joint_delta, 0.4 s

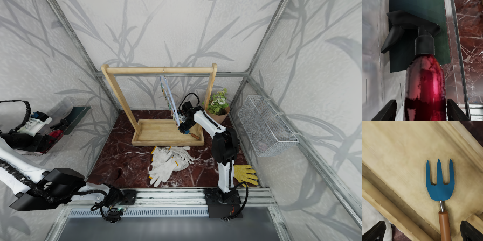R joints 25 118 105 -61 -6 -20, 418 -96 137, 20 22 -95, 71 -71 -1, 88. L joints 63 88 118 -92 21 69, 194 544 368, 52 21 -83, -12 -94 -32, 56. Camera -48 -58 798, 63 -1 -77, -1 -100 0

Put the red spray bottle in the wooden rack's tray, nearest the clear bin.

R510450445539495524501 L488512483517469496499
